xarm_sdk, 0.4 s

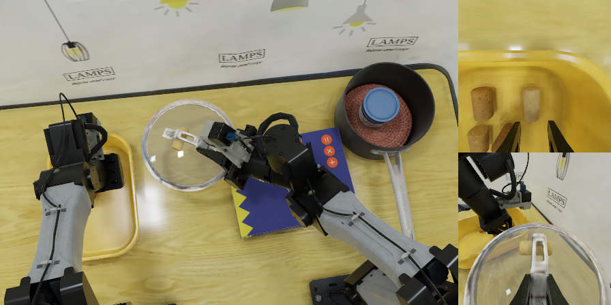R 297 29 165, 49 79 -36, 85 -53 0, 18. L 310 233 44, 29 -8 -96, -2 -100 7, 30. Camera 59 24 1056, 24 -4 -97, -16 -99 0
right.set_servo_cartesian([296.9, 29.2, 165.1, -179.6, -68.7, 57.9])
right.set_gripper_position(165)
left.set_servo_cartesian([309.8, 233.1, 44.3, 175.6, -16.6, 0.4])
left.set_gripper_position(272)

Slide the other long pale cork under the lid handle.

right.set_servo_cartesian([296.8, 29.2, 165.1, -179.6, -68.6, 57.8])
right.set_gripper_position(0)
left.set_servo_cartesian([312.9, 232.0, 17.4, 175.6, -14.7, 0.7])
left.set_gripper_position(277)
